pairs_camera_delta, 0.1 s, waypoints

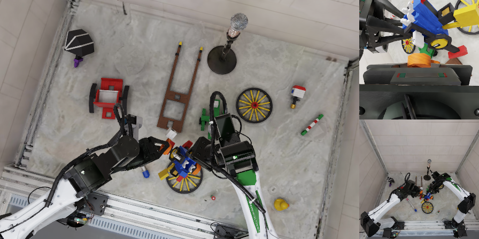R 41 112 904, -53 16 83, -75 -54 -38, 32. L -53 83 879, 71 -16 69, -60 37 71, 35. Camera 1139, 0 -13 -99

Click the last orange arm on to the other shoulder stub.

R: position x=+0 y=+0 z=+0 rotation rx=-0.4 ry=-0.1 rz=-0.1 grip=-13 | L: position x=+5 y=+5 z=+0 rotation rx=+0.0 ry=+0.2 rz=-0.2 grip=-12
